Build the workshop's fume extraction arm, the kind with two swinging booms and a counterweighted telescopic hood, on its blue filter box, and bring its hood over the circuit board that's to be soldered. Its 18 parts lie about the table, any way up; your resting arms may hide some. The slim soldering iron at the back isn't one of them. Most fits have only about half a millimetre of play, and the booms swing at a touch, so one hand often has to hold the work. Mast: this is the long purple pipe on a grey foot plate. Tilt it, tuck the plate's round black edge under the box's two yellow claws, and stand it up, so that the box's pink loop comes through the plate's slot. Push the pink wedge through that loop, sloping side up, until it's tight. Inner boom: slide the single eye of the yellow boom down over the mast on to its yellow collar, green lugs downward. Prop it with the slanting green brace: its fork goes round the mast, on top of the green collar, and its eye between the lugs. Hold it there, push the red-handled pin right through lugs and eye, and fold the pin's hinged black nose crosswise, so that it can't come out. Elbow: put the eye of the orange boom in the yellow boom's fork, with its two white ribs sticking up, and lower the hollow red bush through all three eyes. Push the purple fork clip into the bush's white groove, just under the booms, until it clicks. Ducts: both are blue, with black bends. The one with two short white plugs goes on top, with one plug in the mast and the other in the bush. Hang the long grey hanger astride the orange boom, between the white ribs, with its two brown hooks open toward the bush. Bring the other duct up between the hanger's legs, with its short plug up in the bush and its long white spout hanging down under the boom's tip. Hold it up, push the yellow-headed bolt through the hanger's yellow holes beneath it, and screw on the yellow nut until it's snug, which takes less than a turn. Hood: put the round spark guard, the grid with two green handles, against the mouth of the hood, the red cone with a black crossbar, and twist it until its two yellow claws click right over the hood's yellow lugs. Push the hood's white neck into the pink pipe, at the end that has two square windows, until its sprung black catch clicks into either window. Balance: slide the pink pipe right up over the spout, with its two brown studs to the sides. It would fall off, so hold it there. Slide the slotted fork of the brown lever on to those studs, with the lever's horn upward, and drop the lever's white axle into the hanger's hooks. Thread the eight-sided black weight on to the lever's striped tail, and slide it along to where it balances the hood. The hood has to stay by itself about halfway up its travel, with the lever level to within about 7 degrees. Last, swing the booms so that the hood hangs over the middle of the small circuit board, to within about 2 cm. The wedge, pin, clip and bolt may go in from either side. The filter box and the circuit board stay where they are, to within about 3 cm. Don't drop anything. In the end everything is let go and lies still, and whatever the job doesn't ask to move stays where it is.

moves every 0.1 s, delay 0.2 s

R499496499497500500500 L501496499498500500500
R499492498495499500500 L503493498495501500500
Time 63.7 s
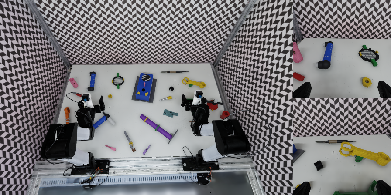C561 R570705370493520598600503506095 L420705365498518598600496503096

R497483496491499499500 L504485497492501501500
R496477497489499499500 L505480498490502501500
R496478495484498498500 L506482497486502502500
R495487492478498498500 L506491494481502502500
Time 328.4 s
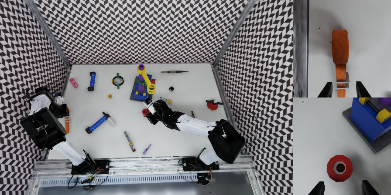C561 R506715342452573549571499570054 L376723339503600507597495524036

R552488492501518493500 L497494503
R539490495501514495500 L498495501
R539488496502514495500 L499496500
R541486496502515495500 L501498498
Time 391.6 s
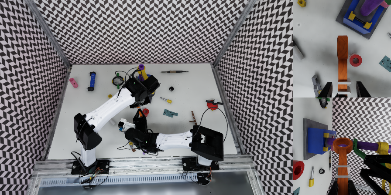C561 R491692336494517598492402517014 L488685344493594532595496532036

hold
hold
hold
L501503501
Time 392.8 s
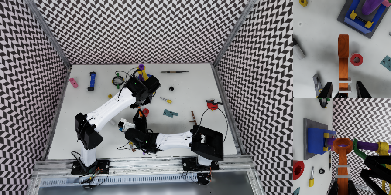C561 R491692336494517598492402517014 L488685344492595531595498532036

L497518507
L498521506
L498515507
L498512507
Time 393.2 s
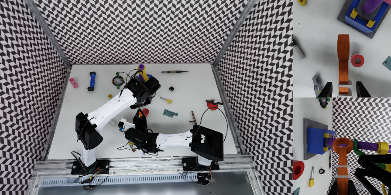C561 R491692336494517598492402517014 L488689344491595531595499532036

L498510507
L497511506
L497509505
L498509505
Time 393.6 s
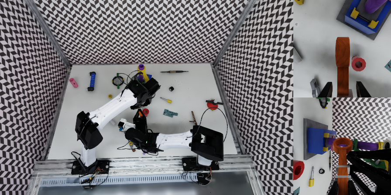C561 R491692336494517598492402517014 L488693345490595531595499532036

L497509505
L497510505
L497508504
L497506503
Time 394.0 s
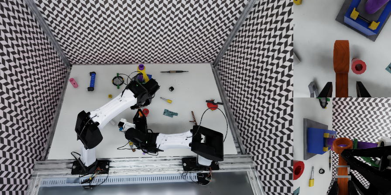C561 R491692336494517598492402517014 L488695346491595531595499532036

L497504502
L497504501
L496503501
L496503500
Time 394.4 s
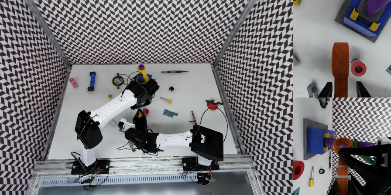C561 R491692336494517598492402517014 L488696347491595531595498532036

L497501500
hold
L501497499
L501497499
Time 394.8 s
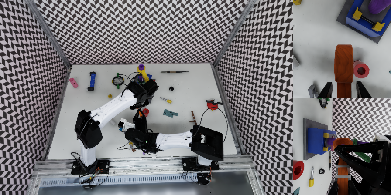C561 R491692336494517598492402517014 L487698347490595531595500532036

L500497499
L500496499
L500496499
L500497499
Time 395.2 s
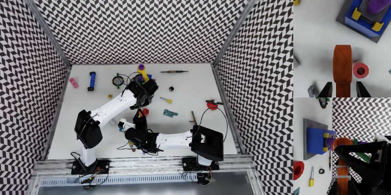C561 R491692336494517598492402517014 L487698348491595531595499531036

hold
hold
L500500500500501500465
L500500500500501500465
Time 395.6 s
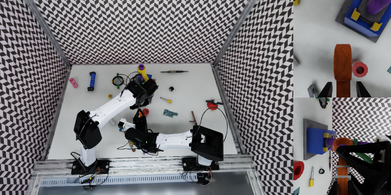C561 R491692336494517598492402517014 L487697347492595531595498531036

L499500500500501501480
L498500499500501501481
L498500499500501501481
hold
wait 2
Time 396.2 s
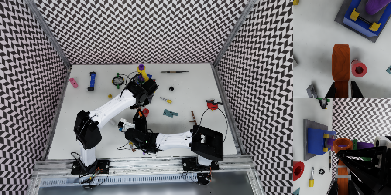C561 R491692336493517598492402517014 L488697348493595531595497531021

hold
L499500500500501501516
L499500500500501501516
L499500500500500501515
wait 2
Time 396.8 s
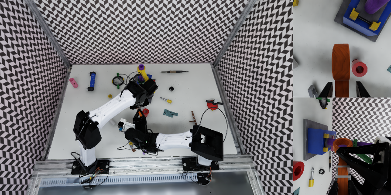C561 R491692336493517598492402517014 L488697347493595531596498529035

hold
hold
hold
hold
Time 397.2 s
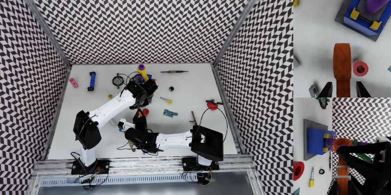C561 R491692336493517598492402517014 L487697347492595531596498529036

hold
hold
hold
hold
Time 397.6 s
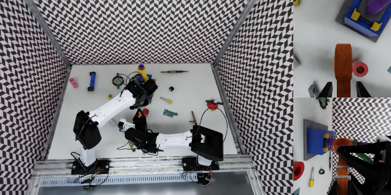C561 R491692336493517598492402517014 L487697347492595531595498531036

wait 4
L502493497
L503486494
L503480493
L502480490
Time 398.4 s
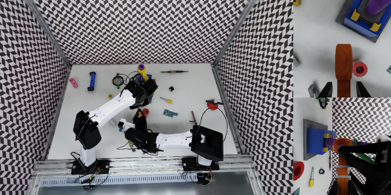C561 R491692336493517598492402517014 L487695347492595532595497531036

L501481488
L500483487497501503500
L498491490497501503500
L498499493497501503500
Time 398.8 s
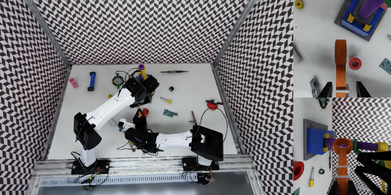C561 R491692336493517598492402517014 L489687346494594533595495531036

L497506494497500503500
L499506496498500502500
L500506497
L500505498
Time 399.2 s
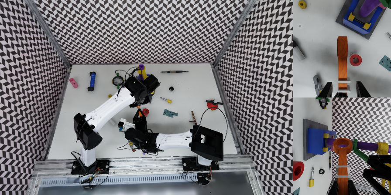C561 R491692336493517598492402517014 L488684344493594532595496531036

L500506498
L500505498
L500505498
L500504498
L500503499
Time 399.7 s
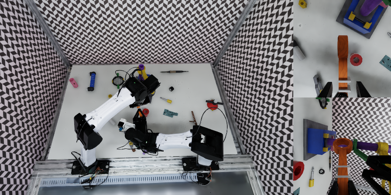C561 R491692336493517598492402517014 L488685344493595532595497531036

hold
hold
hold
hold
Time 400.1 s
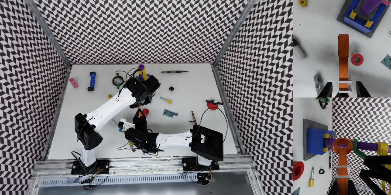C561 R491692336493517598492402517014 L488685344492595531595498531036

L498505505493500498500
L497511509487501497500
L498515511483501495500
L497514510483502494500
L500506502487503494500
L503503498492504495500
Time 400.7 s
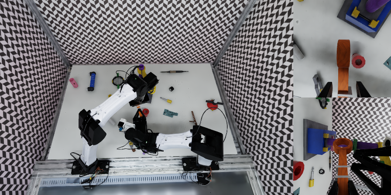C561 R491692336493517598492402517014 L487691347492597521594500533036

L504502497496504495500
L503503499498503496500
L502506500498502497500
L503504502499502496500
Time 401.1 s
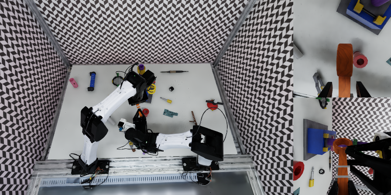C561 R491692336493517598492402517014 L487694347495599513595501532036

L502503503500501496500
L502504503500501496500
L501500503501501496500
L502496503501501496500
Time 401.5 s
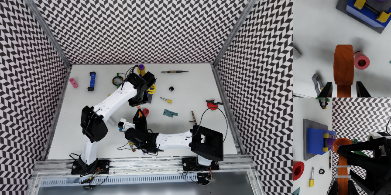C561 R491692336493517598492402517014 L487697347495599511595502531036

L501493503501501496500
L501491502501501496500
L501491502501501496500
L501492502501501496500
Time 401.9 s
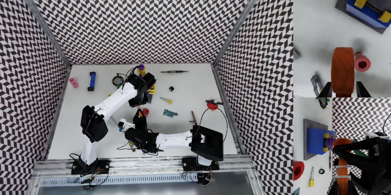C561 R491692336493517598492402517014 L487699347495599511595502531036

L501492502501501496500
L501492501501500497500
L500492500
L500492500
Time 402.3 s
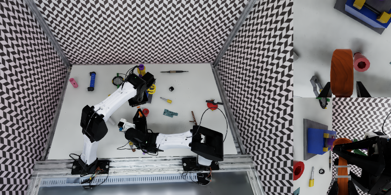C561 R491692336493517598492402517014 L487699348496599511595500530036

L500494500
L500496500
hold
hold
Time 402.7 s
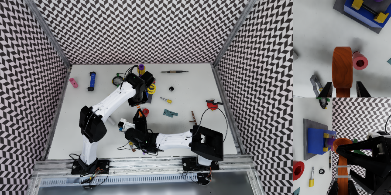C561 R491692336493517598492402517014 L487697347498599512595498530036

hold
hold
hold
hold
hold
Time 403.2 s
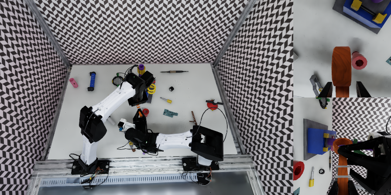C561 R491692336493517598492402517014 L488696348498599512595498530036

L500501500500500500465
L500501500500500500465
L500501501500500500485
L500501501500500500485
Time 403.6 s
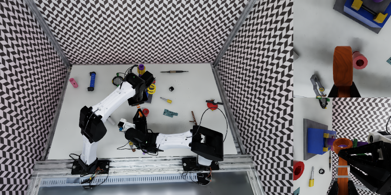C561 R491692336493517598492402517014 L487696347498599512595498530016

L500501501500500500485
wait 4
R500500500500499500514
R500500500500499500514
R500500500500499500512
R498498500
R498497500
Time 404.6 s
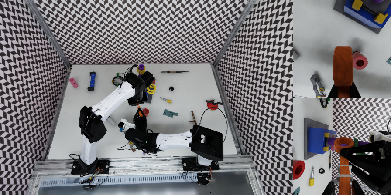C561 R492692335494518598491402517026 L487696348498599512595498530016

R498498501
R498498500
R499499500
hold
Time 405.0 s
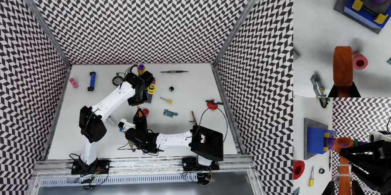C561 R491692336493517598491402517026 L487696348498599512595498530016

hold
hold
hold
hold
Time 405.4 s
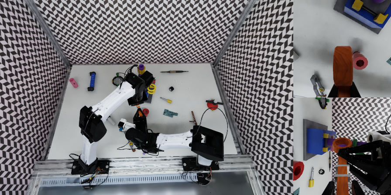C561 R491691336493517598492402517026 L487696348498599512595498530016

R495500495
R491499491
R489499488
R489498489
R490498490
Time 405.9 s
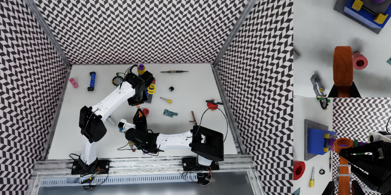C561 R491692335492518598492402517026 L487696348498599512595498530016

R492501492
R492502492500502498500
R492504492500502498500
R493505492501503497500
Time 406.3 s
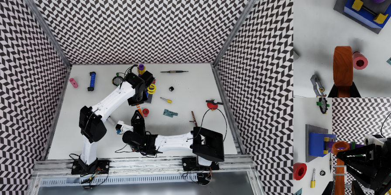C561 R488690332491518598494402517026 L487696348498599512595498530016

R493505493501503497500
R495505495501503497500
R497504497501502497500
R498504498501502498500
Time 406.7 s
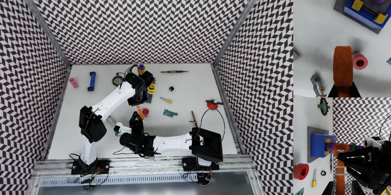C561 R486690330491518598494402518026 L487696348498599512595498530016

R497504498501502498500
R497504498501502498500
R498504498501502498500
R498503498
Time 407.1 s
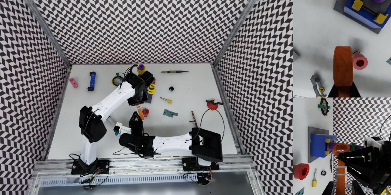C561 R486690330491518598494402518026 L487696348498599512595498530016

R499501499
hold
hold
hold
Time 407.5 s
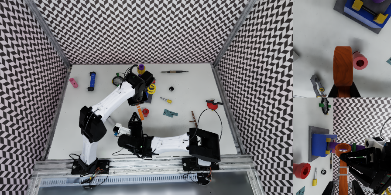C561 R485691329493518598492402517026 L487696348498599512595498530016

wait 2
L500492501502499498490
L500484503504498495490
L500470505507497492490
L499457507510495488490
L498440510514494484490
L496429511517493481490
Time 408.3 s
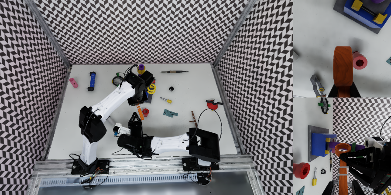C561 R486691329493517598492402517026 L487695348499599513595497530016

L495422513520493480490
L494421513521493480490
L493420514522493480490
L492419515523493480490
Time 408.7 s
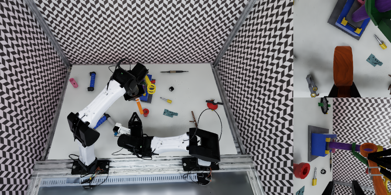C561 R486691329493517598492402517026 L486677351513595529592478533016

L488418516525493482490
L485416516527493483490
L479415516528492485490
L474414516530492487490
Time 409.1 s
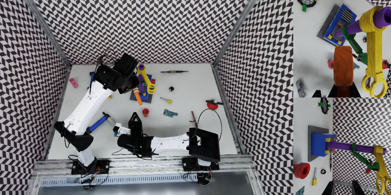C561 R486691329493517598492402517026 L484656355525584549585457530016

L462419515530491493490
L452424513530491499490
L448447508523492506490
L447469504517493511490
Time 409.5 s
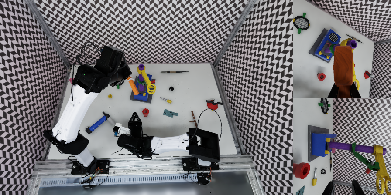C561 R486691329493517598492402517026 L476635359528567569579443524016

L451486500511495514490
L456503496505497515490
L462511494501499515490
L464517492498500515490
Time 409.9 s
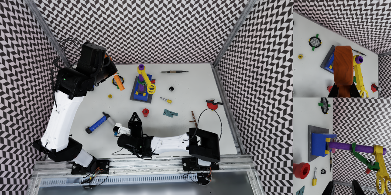C561 R486691329493517598492402517026 L460629359516561577583449523016

L475508494500500511490
L476512490498501510490
L475516487497502510490
L469524483494502511490
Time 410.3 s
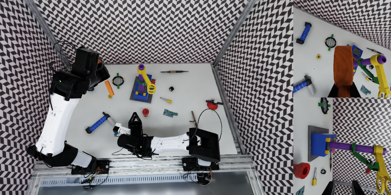C561 R486691329493517598492402517026 L451636356507568573589463526016

L476516486496502508490
L481516485495503507490
L482520484494504506490
L478528480492505507490
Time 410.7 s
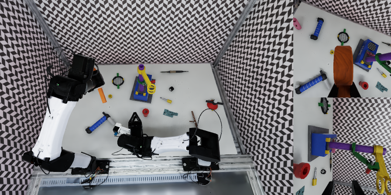C561 R486691329493517598492402517026 L442644352500574567593475528016

L482521483494504505490
L484520482494505505490
L485521483494506504490
L482529479491506505490
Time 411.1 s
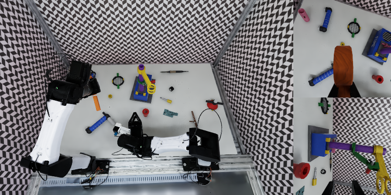C561 R486691329493517598492402517026 L436653346496581558595484528016

L486522483494506503490
L487523485494508503490
L486525487495509502490
L484528487494510502490
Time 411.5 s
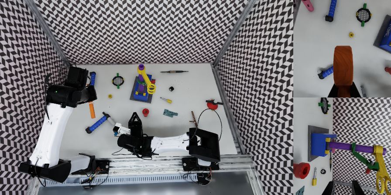C561 R486691329493517598492402517026 L431662340494587549596492525016

L488522491496509501490
L491513503501511501490
L492506512505511501490
L492503516507510501490
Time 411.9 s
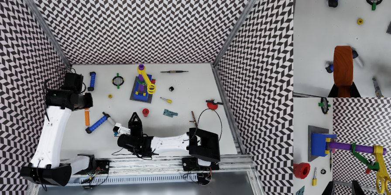C561 R485691329493518598492402517026 L425672335495592539598497520016

L493501517508509500490
L495501515507508500490
L496501514506507500490
L497501513506507500490
